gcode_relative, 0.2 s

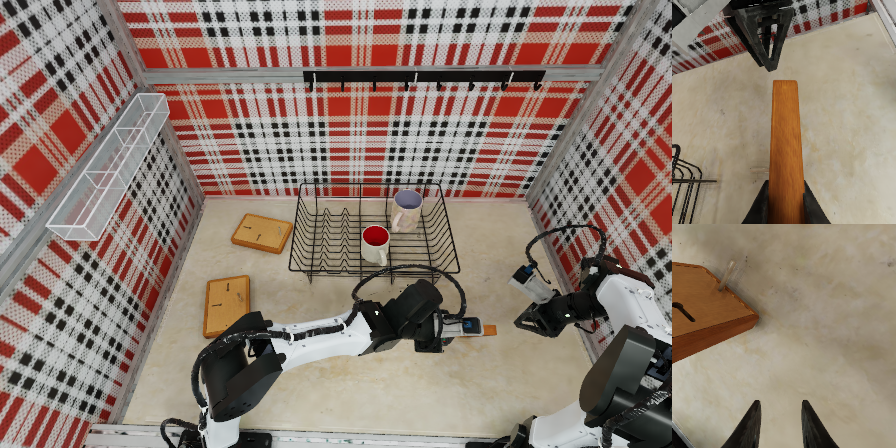R 270 -362 113, 17 42 -89, 65 -73 -22, 29. L 226 -182 155, 20 -79 -58, -94 1 -33, 21. Camera -91 42 887, 64 4 -77, 4 -100 -2

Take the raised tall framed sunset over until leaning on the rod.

T1 G91 G1 X0.5 Y-5.2 Z4.2 A-2.0 B-0.6 C-0.3 S30.5
T2 G91 G1 X19.4 Y-0.8 Z6.4 A0.1 B7.9 C1.2 S0.0
